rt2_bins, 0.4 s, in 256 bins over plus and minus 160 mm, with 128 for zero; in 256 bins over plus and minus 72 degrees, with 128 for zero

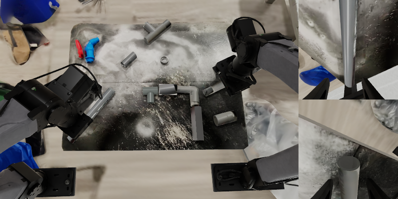R 289 -266 16, 0 0 -100, -91 -42 0, 57. L 167 190 62, 1 1 -100, -63 -78 -2, 54. Camera 56 -4 712, 26 -2 -97, -3 -100 2

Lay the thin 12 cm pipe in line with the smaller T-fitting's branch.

0 128 128 128 128 128 128 99 128 128 128 128 128 128 105
